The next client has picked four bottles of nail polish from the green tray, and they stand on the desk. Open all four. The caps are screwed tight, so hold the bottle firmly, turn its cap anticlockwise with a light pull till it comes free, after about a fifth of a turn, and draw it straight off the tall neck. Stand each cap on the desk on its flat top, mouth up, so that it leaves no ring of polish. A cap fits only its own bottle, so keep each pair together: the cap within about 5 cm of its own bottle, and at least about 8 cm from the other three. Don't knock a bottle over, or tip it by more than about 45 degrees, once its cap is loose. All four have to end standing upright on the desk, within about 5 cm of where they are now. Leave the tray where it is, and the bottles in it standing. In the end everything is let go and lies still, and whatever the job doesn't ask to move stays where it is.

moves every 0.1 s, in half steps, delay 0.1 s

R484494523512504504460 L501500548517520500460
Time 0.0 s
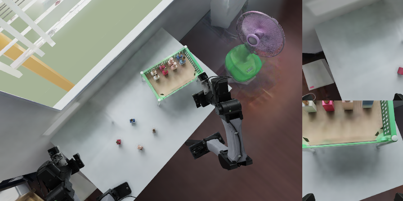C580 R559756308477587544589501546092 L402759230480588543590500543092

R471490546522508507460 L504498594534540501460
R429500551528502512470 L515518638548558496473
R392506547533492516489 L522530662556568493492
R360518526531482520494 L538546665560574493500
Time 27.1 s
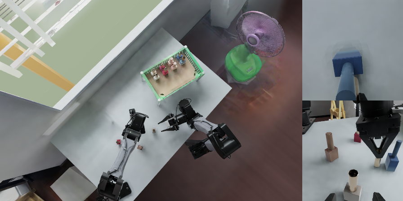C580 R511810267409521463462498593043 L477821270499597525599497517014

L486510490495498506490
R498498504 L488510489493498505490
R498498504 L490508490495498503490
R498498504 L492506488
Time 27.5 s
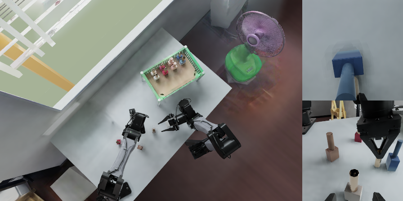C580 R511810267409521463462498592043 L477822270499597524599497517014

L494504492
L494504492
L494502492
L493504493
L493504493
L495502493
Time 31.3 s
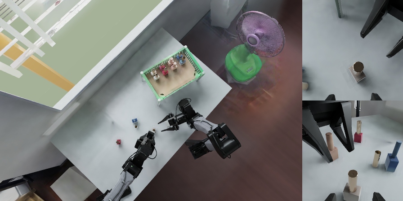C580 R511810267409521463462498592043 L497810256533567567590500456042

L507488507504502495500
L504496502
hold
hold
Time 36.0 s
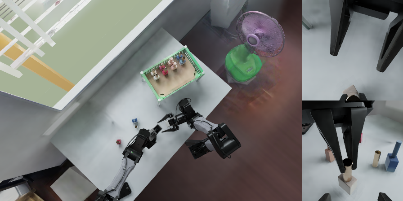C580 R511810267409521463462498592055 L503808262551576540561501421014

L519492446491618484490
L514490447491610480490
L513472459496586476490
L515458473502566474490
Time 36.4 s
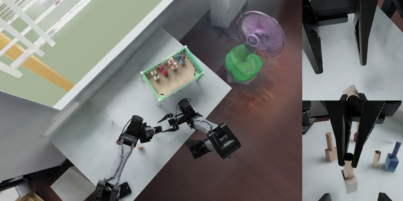C580 R511810267409521463462498592055 L503807262566574509516498401014

R485502493497494499500 L514468471501542480490
R470504484496486498500 L512480472498526487490
R460506477496482498500 L506492481494510495490
R454506468495478496500 L503496493494500499490
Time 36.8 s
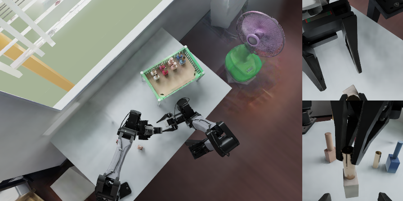C580 R509811267411521460459498591055 L504803263571570501498503400014

R466508472495482496500 L504496495
R475508478496486498500 L503496493
R489506484496494498500 L503496491494500499490
R495506486498496497500 L503496491493502497490
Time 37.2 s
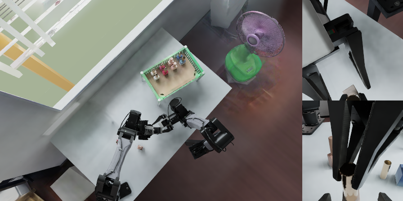C580 R503812264415521452451499587055 L504804263570571501498503400014

R498502489 L505496489493502497490
R499502491 L505496489493502497490
R499502491 L506494491495502496490
R499502491 L505494494
R499502491 L504494492
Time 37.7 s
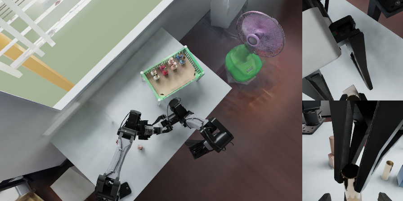C580 R503812263415521451450499587055 L504804263570571501498503400014

R500502493 L504496492
R502502496 L503498493
L504500495
hold
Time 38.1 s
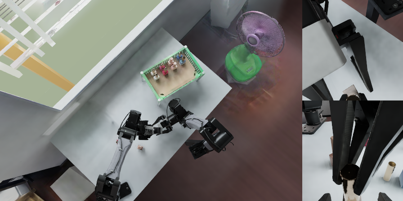C580 R502812263416521451449499586055 L505803263571570500498502400014

hold
hold
hold
R502498499498500501460
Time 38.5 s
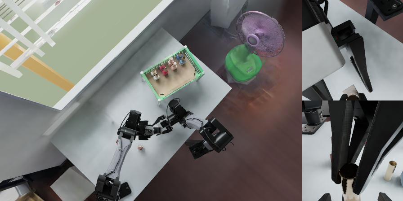C580 R502812262416522451449500586055 L505803262572570499498501400014

R502496496498502501460
R502498496500500500463
R503498498501500502480
R503498498501500502481
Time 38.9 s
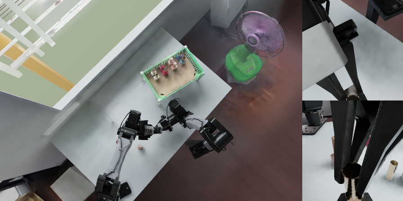C580 R503812262416521450449501586020 L504803263572570500498501400014

R502498496501500502481
R500498500 L497500514502490503490
R499496503501504502490 L496498527505480504490
R497496507503506501490 L497494534508470504490
R496496508504508502490 L496492539512462504490
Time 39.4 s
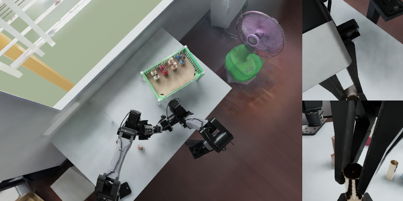C580 R503813262416522451450503587020 L505803263572570500503497400014

R493494512507510503490 L494484545517446503490
R493490512508510504490 L495474549520430501490
R492490510509510506490 L491470547519414499490
R494490509509512506490 L487468545517402496490
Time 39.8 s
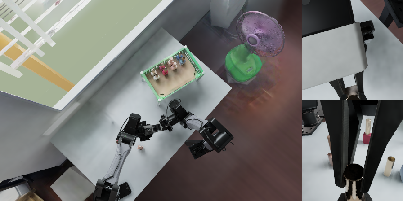C580 R502813263414523454453505588019 L504804264570570515524497403014

R494490509509512506490 L483468539515394494490
R494488509509512506490 L478466535514388493490
R493486512509512506490 L473468531513386494490
R495486513509514506490 L469470526513386494490
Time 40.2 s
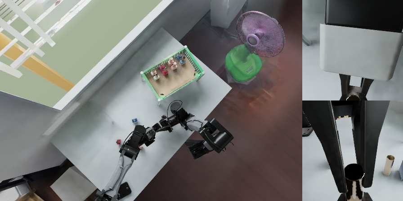C580 R502813263413522456456506590019 L504804264556571543563497423014

R495486513510514508490 L462484512509390499490
R495486513512514507490 L454496497505394507490
R492484513513512508490 L453494496506406508490
R491480516514512510490 L455494494506414508490
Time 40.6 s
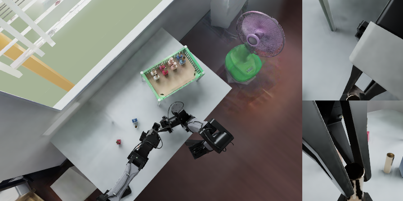C580 R503814261412523458459508591019 L504804263528572563593497463014

R491484518516510513490 L463490499506432508490
R492490520517510515490 L470494502507444510490
R494500516519504516490 L474496501506464508490
R495512511521500517490 L478496500507476507490
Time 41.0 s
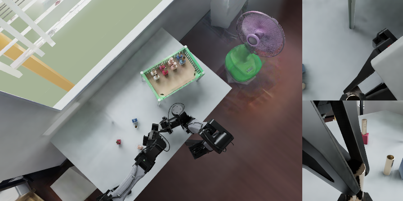C580 R502814261411522460461506592019 L504803263513572568599498484014

R496520508521498517490 L488494501505492504490
R496522508521496517490 L501494502505502504490
R496524508520496515490 L498494501505502504490
R496528508516498513490 L498494501506502505490
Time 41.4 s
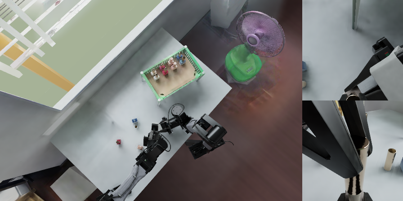C580 R502819261411521460460503592019 L504803263511572569599497488014

R501530504510498508490 L497494502506502505490
R503534501504498502490 L497494502506500505490
R504518502 L495494503506500505490
R502508503506498505490 L493492505509498506490
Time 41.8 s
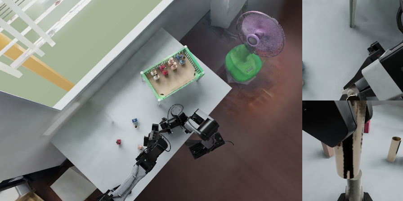C580 R503825261411522460460504591019 L504803263512572568599496486014

R501502504506498505490 L493492505509498506490
R501502502506498505490 L492492506508498504490
R501504502506498505490 L491492508508496504490
R501502502506498505490 L493494507507496503490
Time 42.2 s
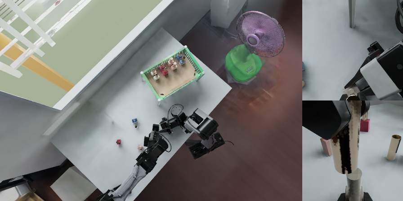C580 R503825261411522460460504592019 L504803262511572569599499486014

R500502500505498504490 L496494505
L499494503
L502494503
L505492504
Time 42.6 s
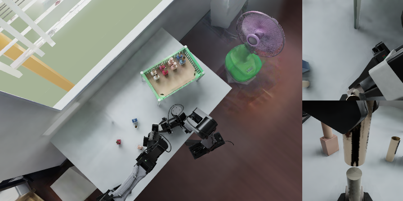C580 R503825262411521460459501591019 L503803263509571570599501487014

L504492502
L503494501
L503496501
L502496499
